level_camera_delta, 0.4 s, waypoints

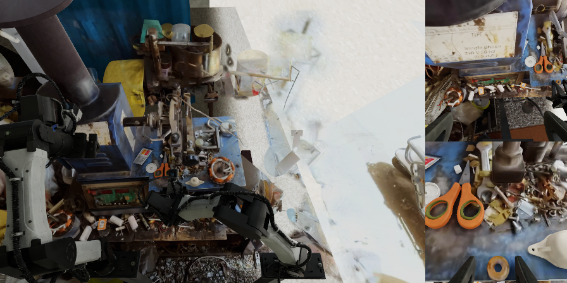R -130 920 419, -5 59 81, 100 0 6, 40. L -380 630 411, 1 88 47, 100 -1 0, 94. Camera 933, 1 82 57, 100 -2 0

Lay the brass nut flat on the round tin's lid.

R503502498499500499495 L500500500
